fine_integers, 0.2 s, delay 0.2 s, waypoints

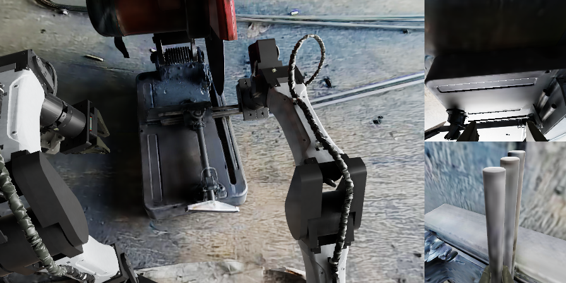R 501 108 106, 35 37 -86, -76 -43 -49, 10. L 238 348 180, 26 -29 -92, 86 50 8, 40. Camera -3 3 742, 49 19 -85, 36 -93 0
50068,10836,10645,-22950,12715,-1743,986,23757,34771,17955,13909,23855,-1705,4010

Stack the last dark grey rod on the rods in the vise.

50098,10664,9990,-23087,12705,-1974,0,23767,34803,17921,13955,23915,-1690,4048
